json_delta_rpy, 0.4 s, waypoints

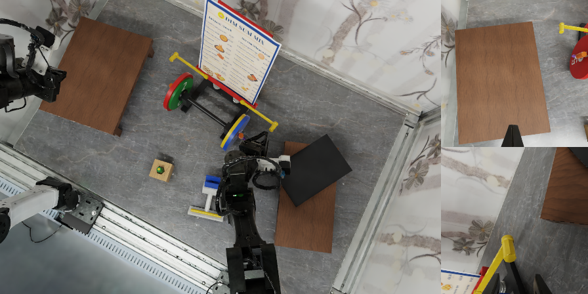R 430 -142 95, 91 -12 -39, -41 -40 -82, 32. L 298 369 294, 57 1 -82, 2 -100 0, 0. Camera 203 -118 1022, 16 9 -98, 46 -89 -1

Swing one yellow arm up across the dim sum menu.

{"right": {"position": {"x": 6.7, "y": -0.1, "z": 3.8}, "rotation": {"roll": -0.6, "pitch": -0.8, "yaw": -0.4}, "grip": 0.35}, "left": {"position": {"x": 1.0, "y": -0.4, "z": 1.1}, "rotation": {"roll": 0.0, "pitch": 0.0, "yaw": 0.4}, "grip": 0.01}}
